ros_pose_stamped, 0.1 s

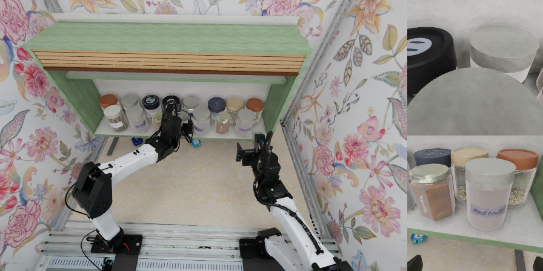R 344 -240 273, 97 13 -19, 13 -99 0, 94. L 485 63 271, 96 -9 -27, -10 -100 0, 77. Camera -116 -58 891, 63 2 -78, 3 -100 0
right_pose: {position: {x: 0.3440, y: -0.2397, z: 0.2733}, orientation: {x: -0.769, y: -0.053, z: -0.636, w: 0.040}}
right_gripper: {position: 0.0937}
left_pose: {position: {x: 0.4846, y: 0.0633, z: 0.2714}, orientation: {x: 0.795, y: -0.041, z: 0.605, w: 0.028}}
left_gripper: {position: 0.0775}

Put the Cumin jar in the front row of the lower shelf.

right_pose: {position: {x: 0.3439, y: -0.2397, z: 0.2730}, orientation: {x: -0.769, y: -0.053, z: -0.636, w: 0.040}}
right_gripper: {position: 0.0946}
left_pose: {position: {x: 0.4884, y: 0.0707, z: 0.2694}, orientation: {x: 0.796, y: -0.035, z: 0.604, w: 0.018}}
left_gripper: {position: 0.0366}
